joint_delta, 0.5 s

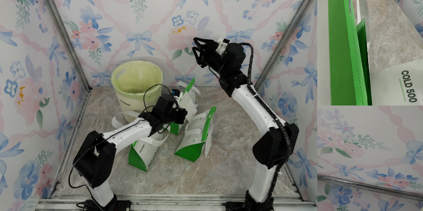R joints 20 111 114 4 -17 83, 545 -66 477, 80 59 12, 18 -5 -98, 46. L joints -38 97 71 -4 11 -24, 377 -35 217, 54 -68 -49, -52 -73 45, 0. Camera -143 84 899, 64 1 -77, 1 -100 0

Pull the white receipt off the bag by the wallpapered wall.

R500500500500500500501 L501502497493501497499
